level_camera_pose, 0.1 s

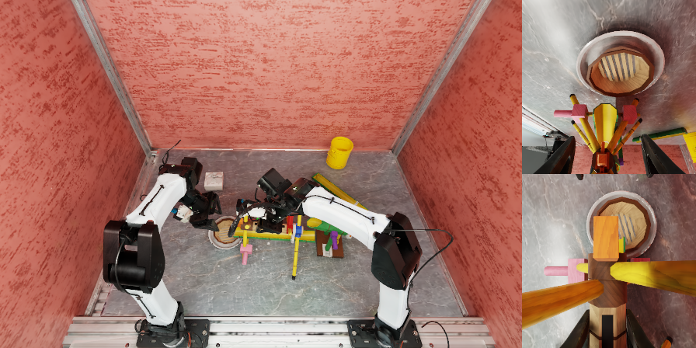R 3 748 396, -46 89 4, 10 0 100, 28. L -137 751 417, 45 89 -5, 7 1 100, 61. Camera 883, 1 77 63, 100 -1 0
R501687349454589504510500600028 L466688354545589495507501600061

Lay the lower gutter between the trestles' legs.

R501687352455589503509501600000 L466688356545589495508501600061
